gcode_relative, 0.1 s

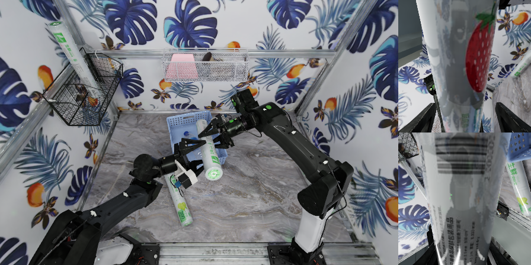R 318 36 304, -20 89 -42, -28 -46 -85, 49. L 255 39 321, 21 -95 24, -32 -30 -90, 76. Camera -56 61 808, 63 0 -78, 0 -100 0

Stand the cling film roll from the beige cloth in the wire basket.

T1 G91 G1 X0.0 Y0.0 Z0.0 A0.0 B0.0 C0.0 S6.5
T2 G91 G1 X0.9 Y-2.6 Z1.1 A0.0 B0.0 C0.0 S76.7
